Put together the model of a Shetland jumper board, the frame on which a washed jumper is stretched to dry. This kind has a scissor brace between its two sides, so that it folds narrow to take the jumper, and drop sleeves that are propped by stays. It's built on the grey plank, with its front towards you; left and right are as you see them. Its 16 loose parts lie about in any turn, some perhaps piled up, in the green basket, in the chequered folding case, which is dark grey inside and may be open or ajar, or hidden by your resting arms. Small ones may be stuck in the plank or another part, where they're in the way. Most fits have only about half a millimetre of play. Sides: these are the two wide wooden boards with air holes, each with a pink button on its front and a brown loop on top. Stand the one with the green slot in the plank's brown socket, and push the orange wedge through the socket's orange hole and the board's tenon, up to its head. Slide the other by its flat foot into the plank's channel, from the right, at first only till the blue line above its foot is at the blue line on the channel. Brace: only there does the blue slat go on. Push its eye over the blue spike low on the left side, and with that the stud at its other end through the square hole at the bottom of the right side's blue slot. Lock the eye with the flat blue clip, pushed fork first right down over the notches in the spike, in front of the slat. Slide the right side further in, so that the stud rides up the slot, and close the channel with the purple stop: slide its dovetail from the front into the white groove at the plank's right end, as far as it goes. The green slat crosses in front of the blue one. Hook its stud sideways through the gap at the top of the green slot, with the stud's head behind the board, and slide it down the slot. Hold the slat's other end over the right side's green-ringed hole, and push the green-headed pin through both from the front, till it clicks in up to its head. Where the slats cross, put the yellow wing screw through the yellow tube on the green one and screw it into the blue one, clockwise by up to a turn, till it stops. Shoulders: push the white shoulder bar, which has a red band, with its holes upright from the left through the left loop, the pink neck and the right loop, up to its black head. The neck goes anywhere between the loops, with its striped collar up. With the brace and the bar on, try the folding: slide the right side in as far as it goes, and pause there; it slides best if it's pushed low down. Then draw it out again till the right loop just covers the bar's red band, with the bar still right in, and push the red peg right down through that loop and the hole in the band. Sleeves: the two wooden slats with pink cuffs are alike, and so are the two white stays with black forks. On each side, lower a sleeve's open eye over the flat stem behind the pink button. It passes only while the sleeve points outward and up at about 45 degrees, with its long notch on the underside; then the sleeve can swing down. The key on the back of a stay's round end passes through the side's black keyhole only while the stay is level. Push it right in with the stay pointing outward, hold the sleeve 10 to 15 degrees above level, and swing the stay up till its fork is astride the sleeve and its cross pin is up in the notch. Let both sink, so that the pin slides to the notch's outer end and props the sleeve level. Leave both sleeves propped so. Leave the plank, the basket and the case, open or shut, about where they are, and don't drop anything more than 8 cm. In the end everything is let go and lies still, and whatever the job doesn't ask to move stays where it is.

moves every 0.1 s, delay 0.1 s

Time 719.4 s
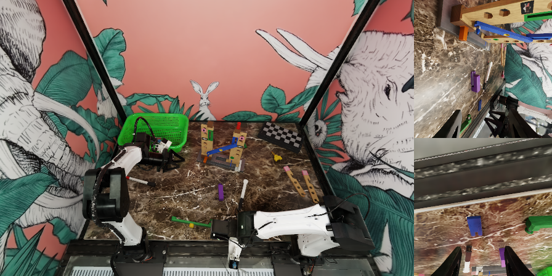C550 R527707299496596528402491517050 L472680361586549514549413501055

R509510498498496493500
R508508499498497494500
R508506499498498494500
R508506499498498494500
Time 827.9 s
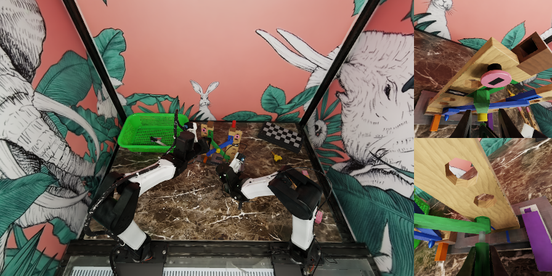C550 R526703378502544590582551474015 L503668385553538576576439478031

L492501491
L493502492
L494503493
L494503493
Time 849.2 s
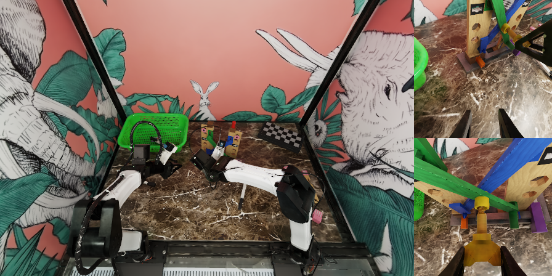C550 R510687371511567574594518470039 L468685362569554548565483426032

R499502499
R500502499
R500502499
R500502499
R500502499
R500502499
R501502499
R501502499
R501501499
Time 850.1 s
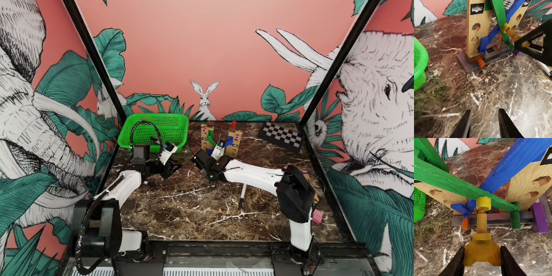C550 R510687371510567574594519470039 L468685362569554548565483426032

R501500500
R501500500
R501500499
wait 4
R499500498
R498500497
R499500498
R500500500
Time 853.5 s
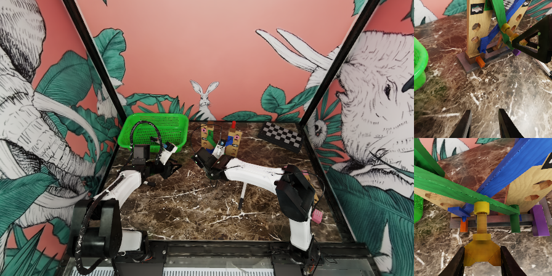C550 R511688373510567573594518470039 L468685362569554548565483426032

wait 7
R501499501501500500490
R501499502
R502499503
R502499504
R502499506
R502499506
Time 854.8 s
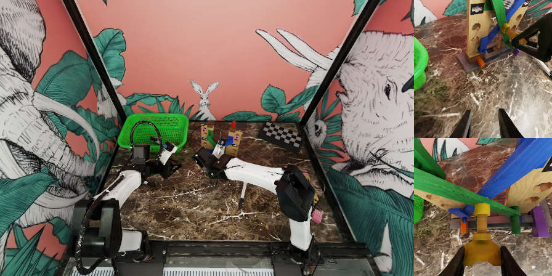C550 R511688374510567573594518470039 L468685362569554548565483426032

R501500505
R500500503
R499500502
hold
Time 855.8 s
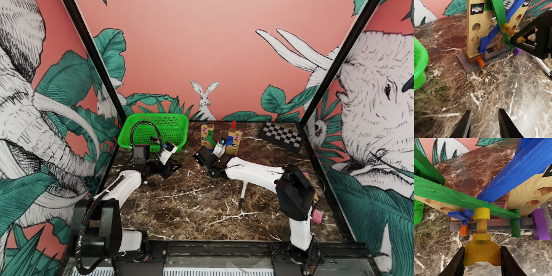C550 R511688375510567574594518470039 L468685362569554548565483426032

hold
R501500502
R501500504
R501500506
R501500506
R501500505
R501499503
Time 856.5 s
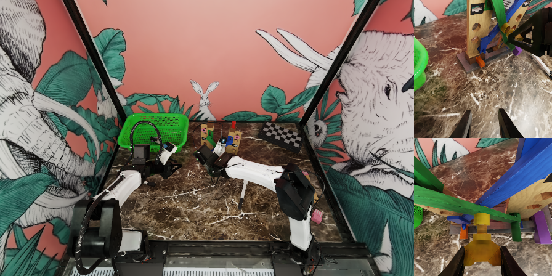C550 R512688377510566574593519470039 L468685362569554548565483426032

R500500502
R500500503
R500500502
hold
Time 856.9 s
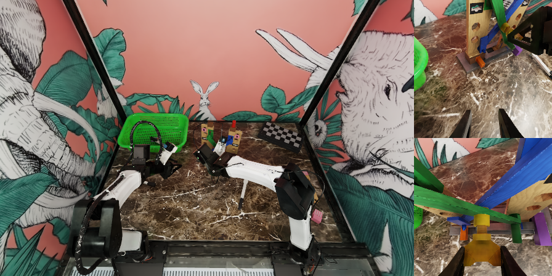C550 R512688377510566574594519470039 L468685362569554548565483426032

hold
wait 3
R500500501500500501514
R500500501500500501513
R500500501500500501512
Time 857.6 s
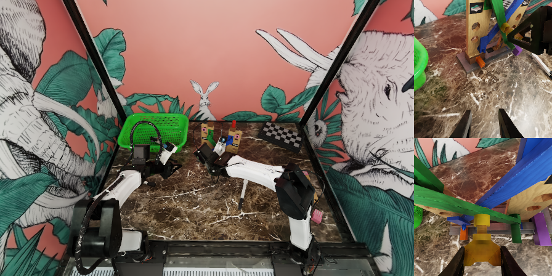C550 R512687378510567574594519470045 L468685362569554548565483426032

hold
R499502496
R499502496
R498495488 L497500509496499498500
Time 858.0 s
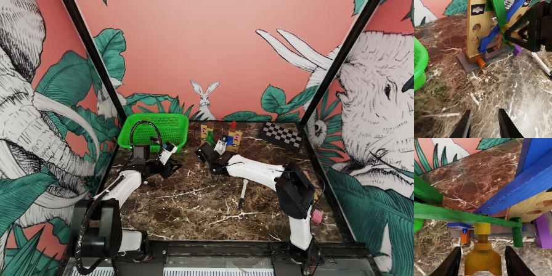C550 R512687379510566574593520470051 L468685362569554548565483426032

R498488480 L494500518493499496500
R497480471500500498500 L490500527488499493500
R496470465 L489501528485499490500
R497463471505497496500 L491502523484499489500
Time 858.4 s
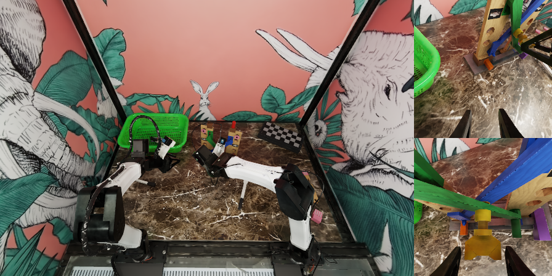C550 R510688374510568572594517471051 L465685370569555547567478429032

R499459478509494492500 L493504517484500489500
R500464489511491487500 L497504510486501490500
R499471496512488483500 L498504507488501490500
R497478500513487480475 L501503500491501492500
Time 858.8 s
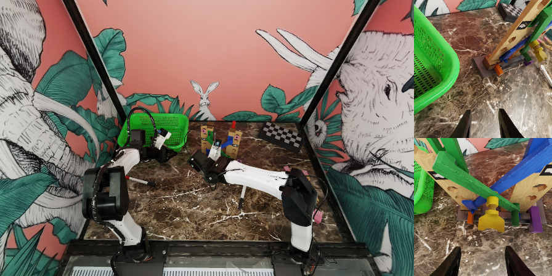C550 R507681367508564577598509482051 L460686380572556542566464434032

R496480503514486480475 L504501495493501494500
R496484503514487478486 L505500493495502495500
R495486503514487478500 L505499494496502496500
R494486504515488478500 L505498494497502496500
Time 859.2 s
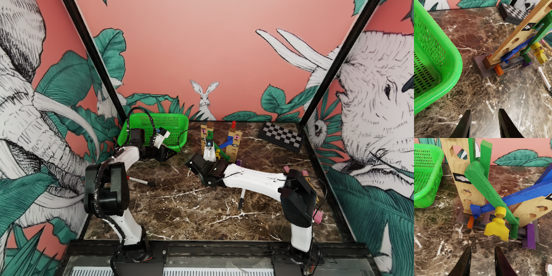C550 R504679369508555583600494495027 L460687380573555541566461436032

R494489504514488477500 L504499495497502497500
R495491504514490476500 L504500495497501497500
R494493503514491476500 L503500497
R495497502514492475500 L502500498
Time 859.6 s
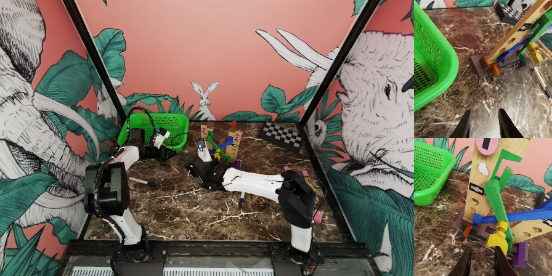C550 R502676371506544590596473506026 L461686379575554539564458436032

R495501501514492474500
R496502500514493474500
R496500499514495475500
R497498498514496475500
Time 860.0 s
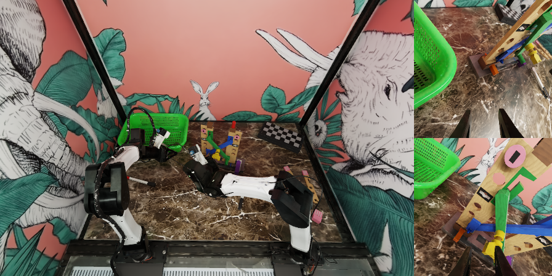C550 R500677372507532595585449511026 L461686379575554538564457436032

R498498497514498476500
R501500495513499475500
R503501494513501475500
R506502492512503475500
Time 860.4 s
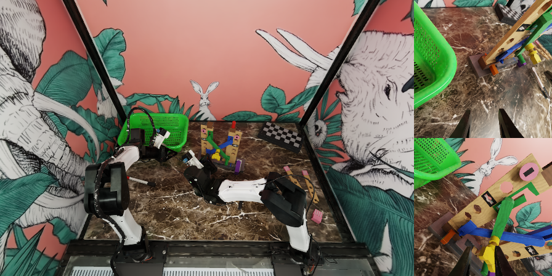C550 R500679372509517598566425507026 L461686379575554538564456436032

R509503491511504476500
R512504490509506477500
R515505489508507477500
R517505489506508479500
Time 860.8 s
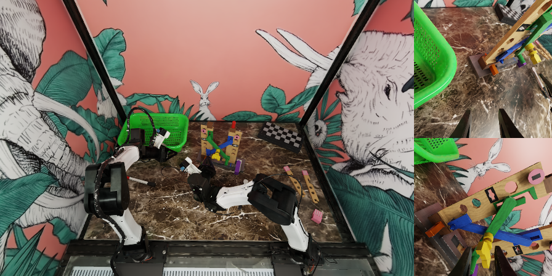C550 R501682371514507599547412500026 L461686379575554538564456436032

R518507489505509481500
R515502490503507487500
R514501493502506491500
R514501495501505493500
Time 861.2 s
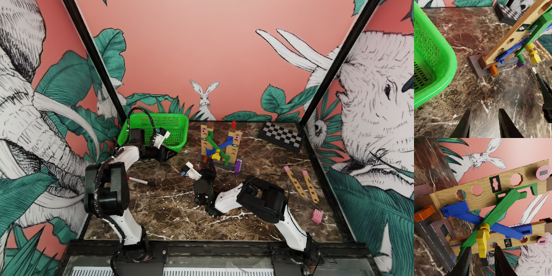C550 R505685370521500598528404493026 L461686379575554538564456436032

R513503496501504494500
R512507497500503494500
R511507500500503495500
R510505502500502496500
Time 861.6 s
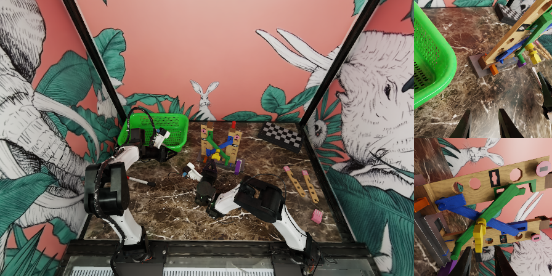C550 R507685369524497597521403492026 L461686379575554538564456436032

R510504504500502497500
R510504506500502498500
R509503504
R506504502
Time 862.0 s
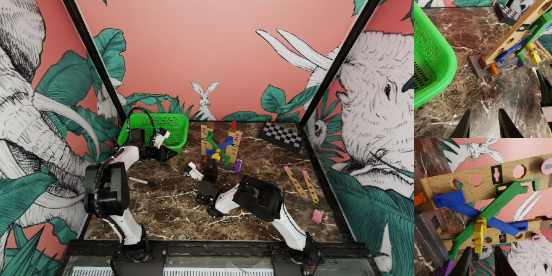C550 R509685370526496596518402491026 L461686379575554538564456436032

R504503499
R503503499
R503503499
R503503499
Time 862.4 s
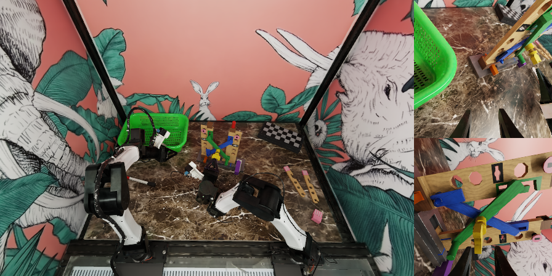C550 R510685371527496596518402491026 L461686379575554538564457436032

R503504499
R503504499
R502503500
hold
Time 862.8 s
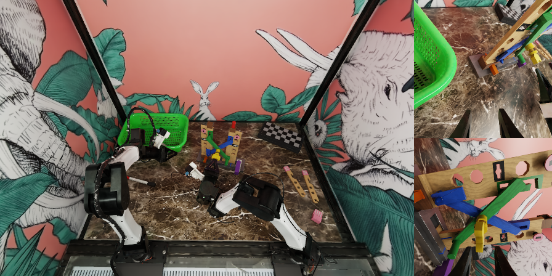C550 R510686370527496596518402491026 L461686379575554538564456436032

hold
hold
R502500506501500499500
R503500511502500498500
R503500514502499497500
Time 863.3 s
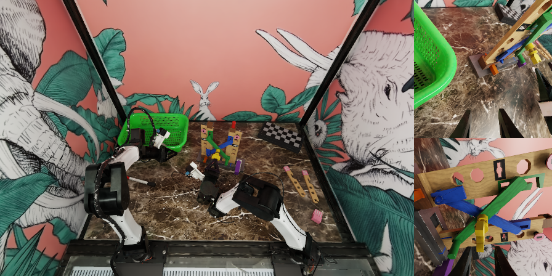C550 R511687371528496596517402491026 L461686379575554538564456436032

R500497514502499498500
R497492512
R494490511502497501500
R494492510502497501500
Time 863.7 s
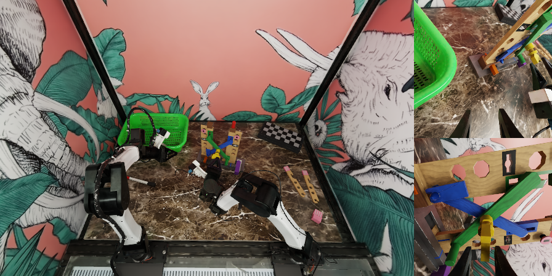C550 R514688375529495596515402490026 L461686379575554538564456436032

R495493510
R495493511
R494494508
R493495506
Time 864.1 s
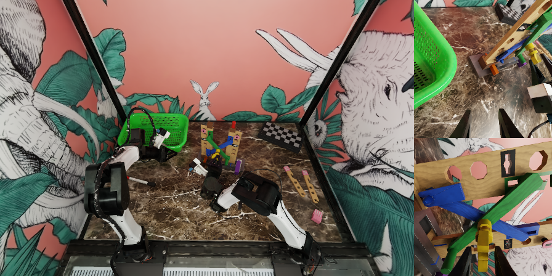C550 R515687377528494596515402490026 L461686379575554538564457436032

R492496503
R492496503
R493496503
R493496503500498501494
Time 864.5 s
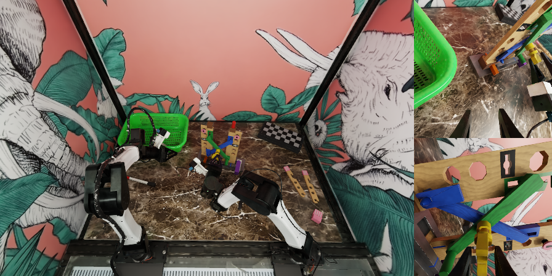C550 R514687378528494596515402489026 L461686379575554538564457436032

R494497502500499500494
R496498501500499500488
R498498500500500500489
R499499499500500500491
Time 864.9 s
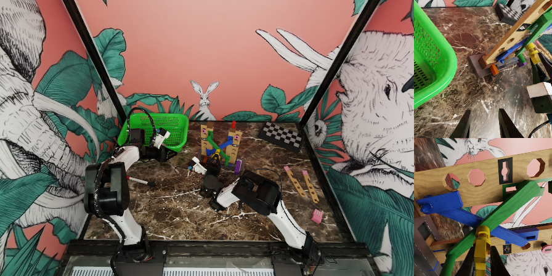C550 R513687378527494596515402490014 L461686379575554538564457436032

R500499499500500500494
R500499500500500500494
R501500500500500500495
R500500500500500500495
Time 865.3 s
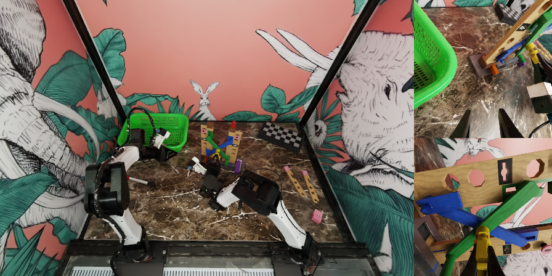C550 R513687378527494596516402490010 L461686379575554538564457436032

R500500499500500500504
hold
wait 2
R501500501506499521500
R501499501512498542500
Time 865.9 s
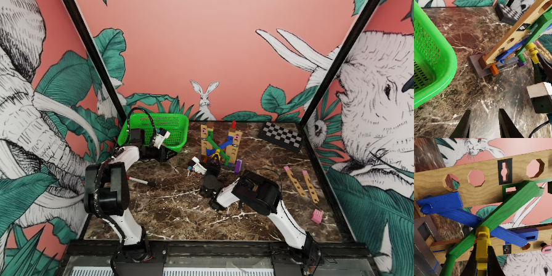C550 R513687378527494596518402489010 L461686379575554538564457436032

R501500502516497559500
R500500501519496568500
R500500501520496573500
R500499502521496575500
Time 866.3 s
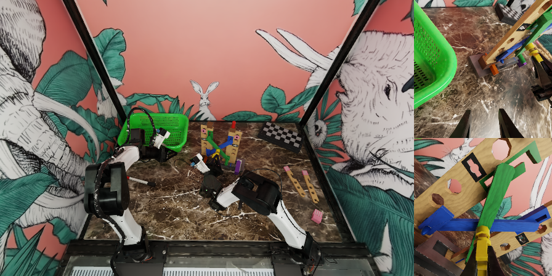C550 R513687379528494596563426477010 L461686379575554538564457436032

R500500502521496576500
R500500502521496576500
R501500502521496576500
R501500502521496576500
